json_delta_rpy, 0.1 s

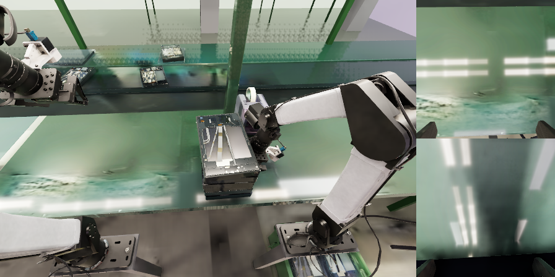R 265 -161 21, -5 26 -96, -100 -2 5, 94. L 286 351 316, 48 -2 -88, -2 -100 1, 95. Camera -89 15 580, 66 -5 -75, -7 -100 1

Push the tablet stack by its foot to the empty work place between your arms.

{"right": {"position": {"x": 0.3, "y": 3.0, "z": 0.5}, "rotation": {"roll": 0.2, "pitch": 0.0, "yaw": -0.2}, "grip": 1.00}}
